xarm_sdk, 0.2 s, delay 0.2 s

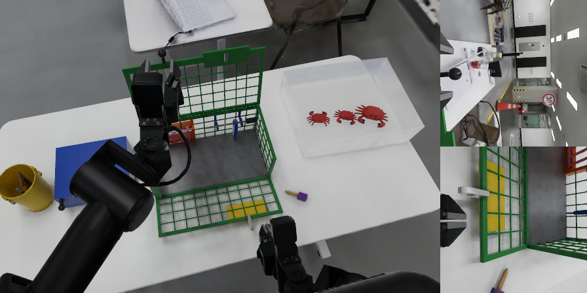R 315 -99 39, 74 -3 -67, -5 -100 0, 3. L 631 69 343, 98 -20 -4, -20 -98 -5, 43. Camera 153 62 863, 46 -11 -88, -24 -97 0
right.set_servo_cartesian([315.3, -99.3, 38.6, -179.8, -47.7, -2.7])
right.set_gripper_position(27)
left.set_servo_cartesian([630.6, 69.0, 342.7, -125.7, -86.3, -66.0])
left.set_gripper_position(345)

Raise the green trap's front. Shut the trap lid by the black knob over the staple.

right.set_servo_cartesian([328.8, -100.3, 27.2, -179.8, -47.7, -2.7])
right.set_gripper_position(24)
left.set_servo_cartesian([650.2, 64.6, 343.6, -123.6, -86.3, -68.7])
left.set_gripper_position(270)
